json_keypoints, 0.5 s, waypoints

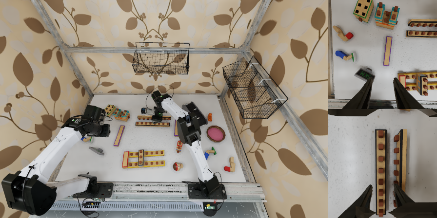R 435 -2 62, 3 35 -94, 100 -2 2, 48. L 270 266 180, 40 1 -92, 0 -100 -1, 47. Camera -112 -76 867, 63 1 -78, 1 -100 0
{"right": {"points": [432.2, -44.2, 174.7, 401.5, -1.6, 61.6, 469.2, -3.1, 63.0]}, "left": {"points": [222.4, 265.3, 290.4, 269.8, 233.0, 179.8, 269.8, 299.9, 180.5]}}

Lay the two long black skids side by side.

{"right": {"points": [430.6, -44.7, 160.3, 394.0, -3.7, 48.3, 462.2, -5.2, 46.3]}, "left": {"points": [222.5, 265.3, 290.0, 271.1, 232.6, 180.0, 271.2, 299.6, 180.5]}}
